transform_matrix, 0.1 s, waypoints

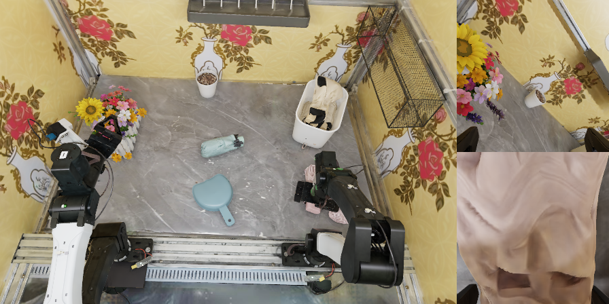R 172 -317 27, 13 -5 -99, -26 -97 1, 90. L 252 312 303, 99 0 -14, 11 -64 76, 91. Camera -191 -14 927, 52 -1 -85, 2 -100 3
right matrix: 0.957 -0.259 0.128 0.172 -0.256 -0.966 -0.047 -0.317 0.135 0.012 -0.991 0.027; gripper: 0.090
left matrix: 0.093 0.110 0.990 0.252 0.767 -0.642 -0.001 0.312 0.635 0.759 -0.144 0.303; gripper: 0.091

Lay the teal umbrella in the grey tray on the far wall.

right matrix: 0.943 -0.325 0.064 0.163 -0.324 -0.945 -0.034 -0.316 0.072 0.012 -0.997 0.047; gripper: 0.091
left matrix: 0.093 0.110 0.990 0.252 0.767 -0.641 -0.001 0.312 0.635 0.759 -0.145 0.303
